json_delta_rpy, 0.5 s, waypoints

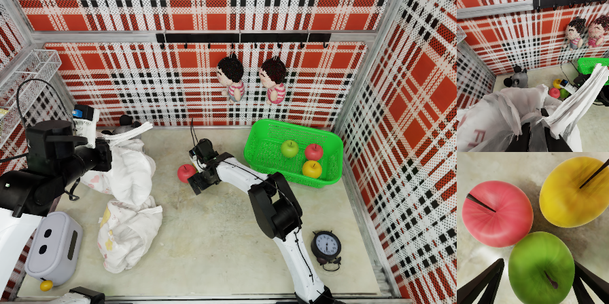R 448 18 34, 36 28 -89, 60 -80 -1, 91. L 329 240 383, 87 -12 -49, -14 -99 -1, 16. Camera -121 -64 889, 64 -1 -77, -1 -100 0

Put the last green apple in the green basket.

{"right": {"position": {"x": 10.2, "y": 3.7, "z": -4.5}, "rotation": {"roll": 0.7, "pitch": -1.4, "yaw": -0.5}, "grip": 0.56}, "left": {"position": {"x": -0.1, "y": 0.3, "z": -0.8}, "rotation": {"roll": 0.0, "pitch": 0.1, "yaw": 0.0}, "grip": 0.00}}
